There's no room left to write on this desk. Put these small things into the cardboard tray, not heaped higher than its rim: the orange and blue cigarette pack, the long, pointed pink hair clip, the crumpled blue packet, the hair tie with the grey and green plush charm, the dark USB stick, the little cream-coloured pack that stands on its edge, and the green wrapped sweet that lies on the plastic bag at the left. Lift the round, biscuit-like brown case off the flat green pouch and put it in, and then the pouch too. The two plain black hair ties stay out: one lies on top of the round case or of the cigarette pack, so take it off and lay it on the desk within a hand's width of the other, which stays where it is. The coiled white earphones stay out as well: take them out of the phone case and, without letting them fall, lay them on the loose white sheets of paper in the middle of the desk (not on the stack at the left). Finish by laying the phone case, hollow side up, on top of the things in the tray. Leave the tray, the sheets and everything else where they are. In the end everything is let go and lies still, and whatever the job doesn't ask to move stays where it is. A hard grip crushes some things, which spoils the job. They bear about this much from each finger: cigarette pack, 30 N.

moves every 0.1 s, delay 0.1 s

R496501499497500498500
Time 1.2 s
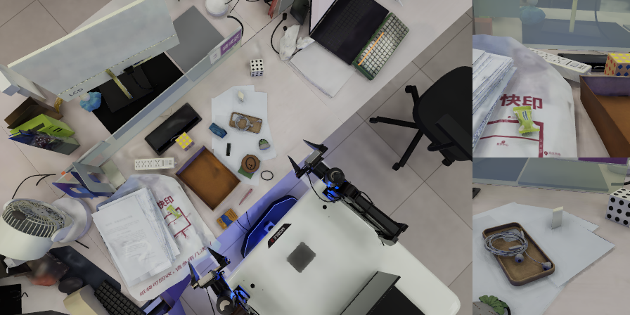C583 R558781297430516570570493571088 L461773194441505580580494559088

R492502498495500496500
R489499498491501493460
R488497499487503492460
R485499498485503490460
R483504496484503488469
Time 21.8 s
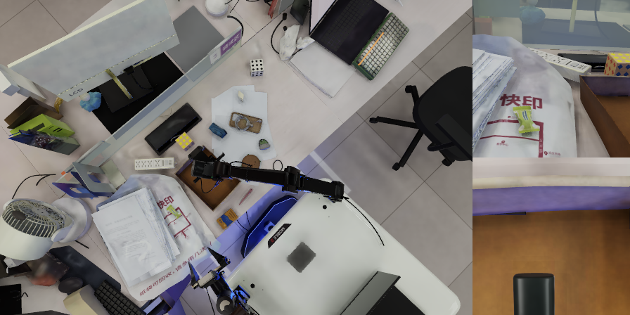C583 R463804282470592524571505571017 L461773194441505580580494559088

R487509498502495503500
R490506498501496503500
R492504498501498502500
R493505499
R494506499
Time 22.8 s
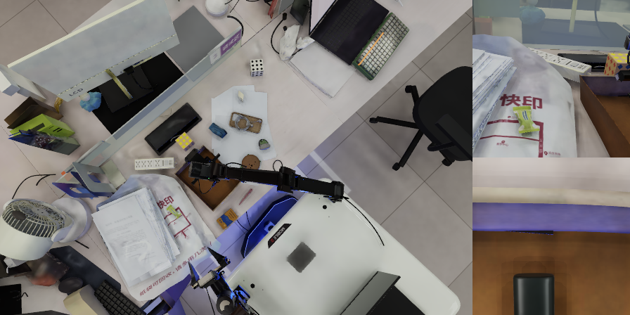C583 R458812281468592524566504575017 L461773194441505580580494559088

R496497500
R496497500
R496497500
R497498500
hold
hold
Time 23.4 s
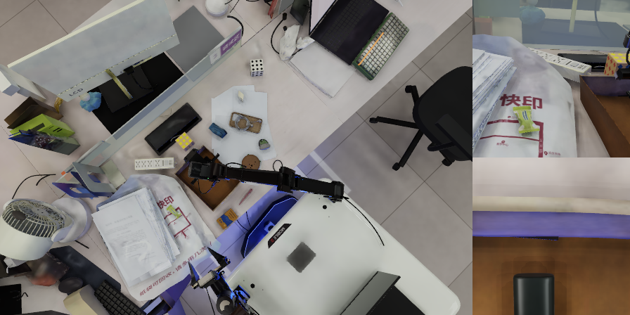C583 R457811281466591524566505575017 L461773194441505580580494559088

hold
hold
R500500500500500500514
R500500500500500500509
R500500500500500500505
hold
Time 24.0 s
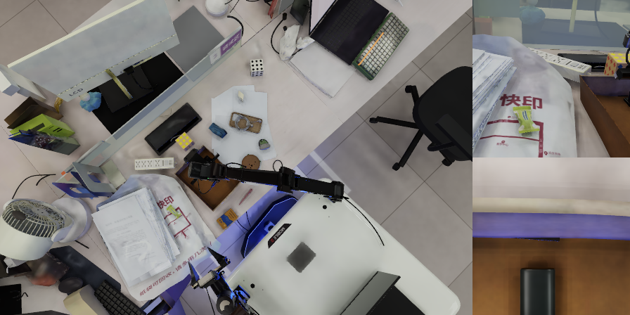C583 R457811281466591524566505575026 L461773194441505580580494559088

hold
hold
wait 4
R507482496500499500540
R514463492500498500540
R528450491500492499540
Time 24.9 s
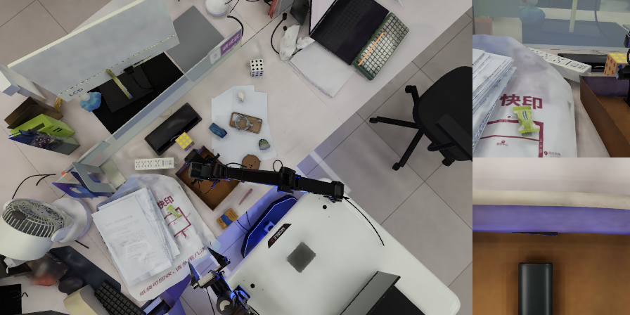C583 R459809281467591524566504575048 L461773194441505580580494559088

R537448492500486499530
R541468497500484499518
R539484500499485499507
R536492502499487500500
R524493501500490501500
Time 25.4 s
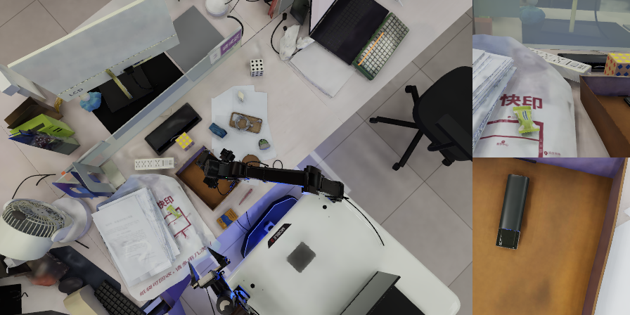C583 R476793279465592518550502586087 L461773194441505580580494559088

R524493501500490501500
R530497501500488501500
R538497502499487500500
R525496503500490501500
R525498501500490502500
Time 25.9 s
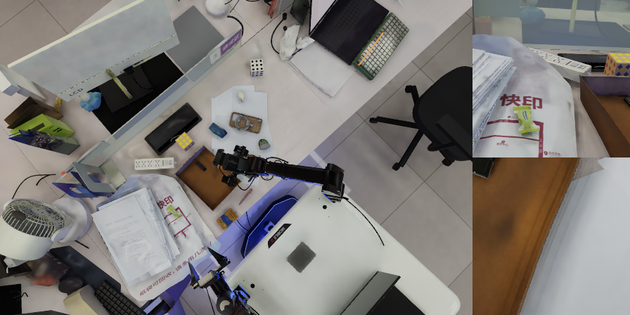C583 R492791281463592513535501594087 L461773194441505580580494559088

R531502501499488502500
R537502502499487501500
R525500503500490501500
R525503501500489501500
R527506500499488502500
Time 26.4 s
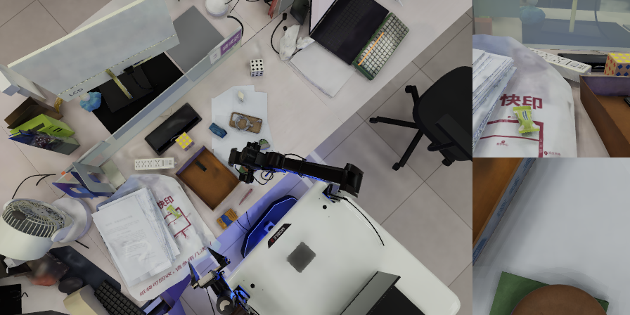C583 R505792282461592508521500598087 L461773194441505580580494559088

R529506502499489502500
R523504501500490502500
R515502499500493502500
R511504498499494501500
R509506498498495501500
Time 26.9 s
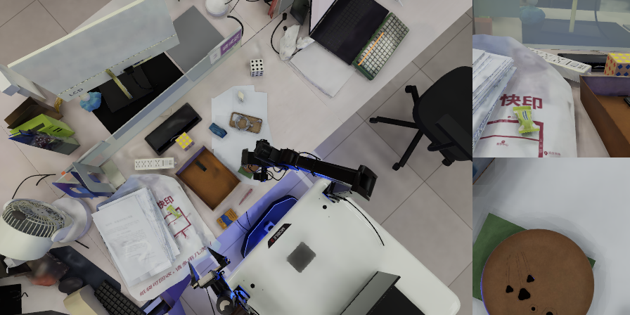C583 R517794284460591504508499600087 L461773194441505580580494559088

R509507498498496501500
R508506498499496501500
R506504498499497502500
R506504498498497502500
R506504498498497501500
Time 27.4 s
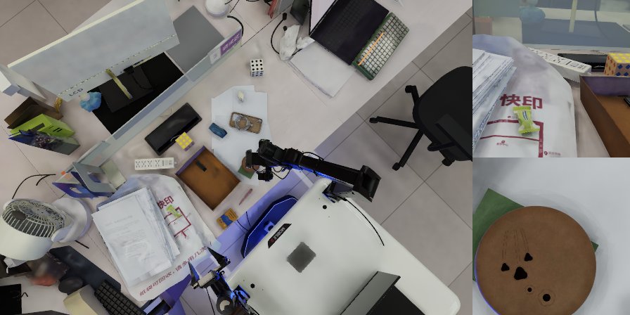C583 R520797284459591502503499600087 L461773194441505580580494559088

R506505498498497501500
R503503497
R501501497
R500500497
R500500497
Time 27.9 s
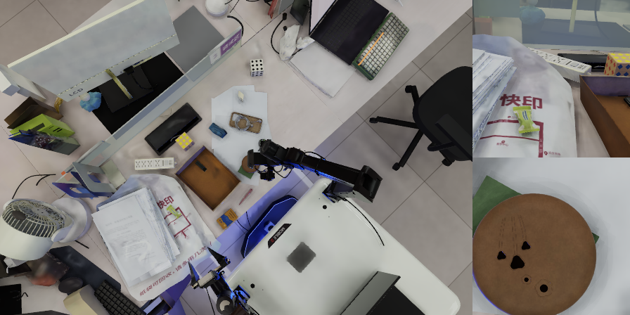C583 R522798285459591501500499600087 L461773194441505580580494559088

R500500497
R501500497
R501500497
hold
hold
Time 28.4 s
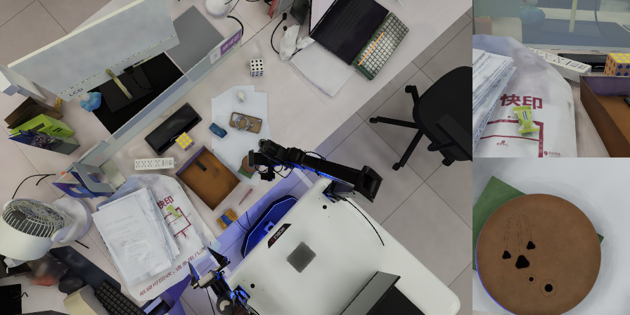C583 R522798284458591500500500600087 L461773194441505580580494559088

hold
hold
R495511500
R490522500
R492519501
R490514501
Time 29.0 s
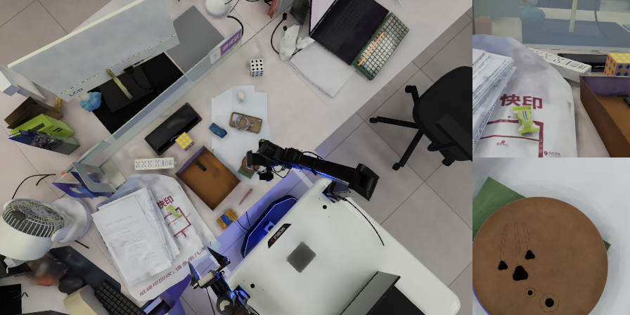C583 R521803284459591499499501600087 L461773194441505580580494559088

R488513502
R488515501
R489511502
R491509502
R494505502
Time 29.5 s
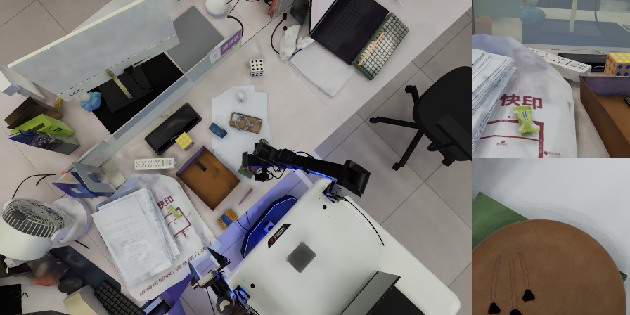C583 R517809284458591498499501600087 L461773194441505580580494559088

R494504502
R494505502
R494507502
R493506502
R494505503
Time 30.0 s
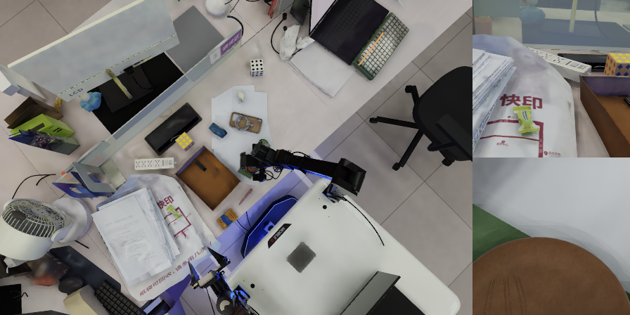C583 R515812284458591498499501600087 L461773194441505580580494559088

R496502502502501500493
R498501502501501500493
R498500502501501500486
R499500502501501500486
R499500502501501500486
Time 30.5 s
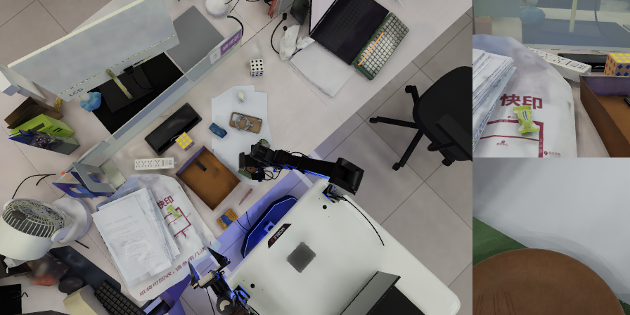C583 R513812284458591499499501600080 L461773194441505580580494559088

R499500502501501500493
R499500501500500500493
R499501500500500500493
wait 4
R500488500
R500476500
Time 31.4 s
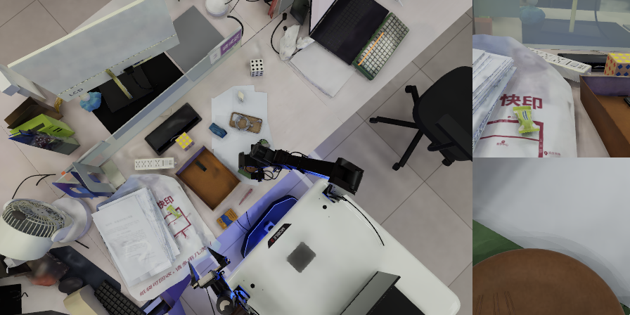C583 R513812284458591500500500600080 L461773194441505580580494559088

R487461495
R475454491500499501490
R469466487
R470483488499499499490
R470493489
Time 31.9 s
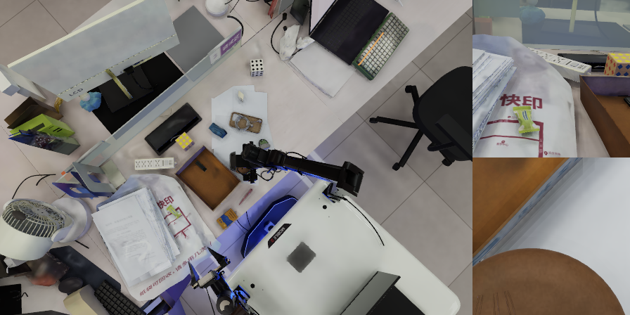C583 R502796281455590500498499600080 L461773194441505580580494559088

R479493493499499499490
R477495493
R471498492500499501490
R464500489
R475499493
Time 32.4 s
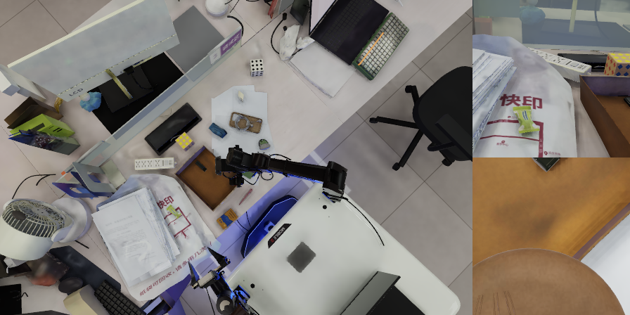C583 R488795277456590498496500600080 L461773194441505580580494559088

R476501494500499501490
R471503494
R464505491
R476504493500499500490
R477507495
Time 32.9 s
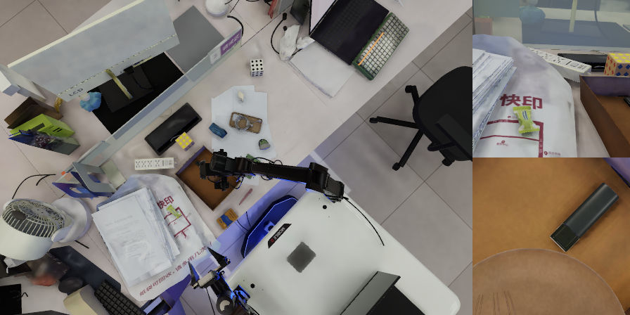C583 R473797273454589498494500600080 L461773194441505580580494559088

R472509496
R466513494
R478509494499500500490
R483510498
R483511500
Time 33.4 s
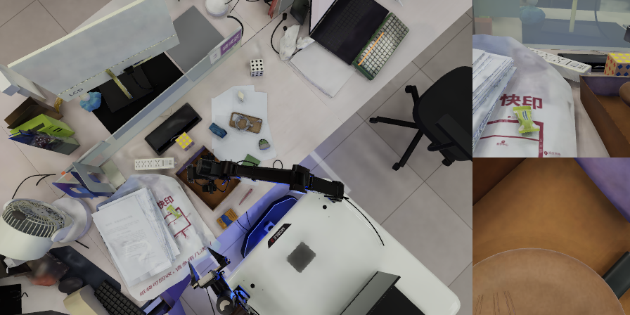C583 R460803271454589497494500600080 L461773194441505580580494559088

R483513500
R487511499
R489506499
R492503499
R495503500
